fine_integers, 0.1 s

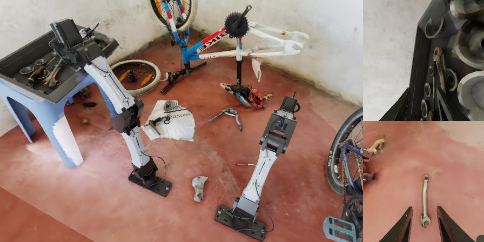R 606 -269 47, 68 -13 -72, -18 -98 1, 45. L 117 612 519, 37 87 -31, 16 -39 -91, 45. Camera -431 -162 983, 62 30 -72, 43 -90 -1
60581,-26924,4668,28377,-2502,11409,4467,11684,61225,51947,-19116,1000,-4795,4505

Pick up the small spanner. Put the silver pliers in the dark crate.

60582,-26924,4669,28387,-2499,11412,4466,14144,57245,57178,-17528,1121,-6253,4532
